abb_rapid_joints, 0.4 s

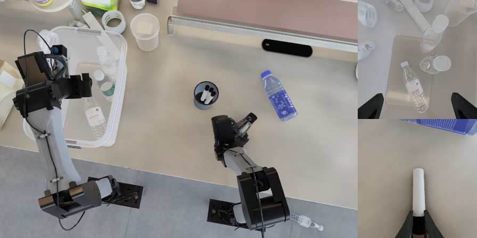R joints 23 95 33 0 37 50, 322 -200 12, 58 -40 -71, -58 -82 -1, 15. L joints 29 83 90 -69 12 14, 313 363 265, 51 4 -86, 19 -98 6, 92. Camera 60 -4 1064, 24 4 -97, 17 -98 0
T_ROB_R: MoveAbsJ [23.5,95.1,32.6,0.5,36.9,49.7], vmax, fine, tool0;
T_ROB_R: g_MoveTo 14.7;
T_ROB_L: MoveAbsJ [29.1,83.3,90.5,-68.8,12.2,14.1], vmax, fine, tool0;
T_ROB_L: g_MoveTo 91.7;

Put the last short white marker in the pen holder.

T_ROB_R: MoveAbsJ [24.4,84.6,43.7,-21.6,33.9,54.5], vmax, fine, tool0;
T_ROB_R: g_MoveTo 0.0;
T_ROB_L: g_MoveTo 92.2;
